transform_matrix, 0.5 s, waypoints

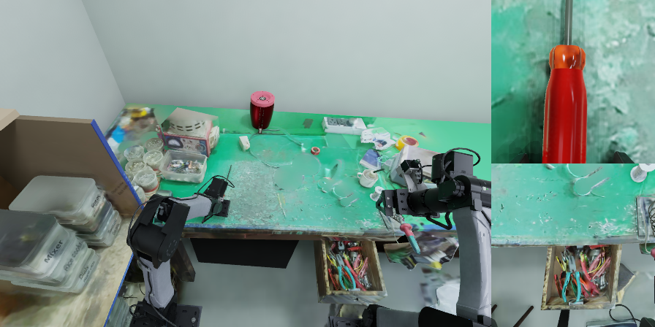R 275 -349 313, 46 3 -89, 2 -100 -2, 92. L 406 201 16, 49 -5 -87, -9 -100 0, 55. Camera -105 77 868, 67 2 -74, 6 -100 3
right matrix: 0.886 0.025 0.463 0.275 0.015 -1.000 0.025 -0.349 0.463 -0.015 -0.886 0.313; gripper: 0.092
left matrix: 0.865 -0.091 0.493 0.406 -0.079 -0.996 -0.046 0.201 0.495 0.001 -0.869 0.016; gripper: 0.055

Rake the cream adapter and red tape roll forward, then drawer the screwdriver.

left matrix: 0.865 -0.105 0.491 0.408 -0.092 -0.994 -0.051 0.204 0.494 -0.001 -0.870 0.016
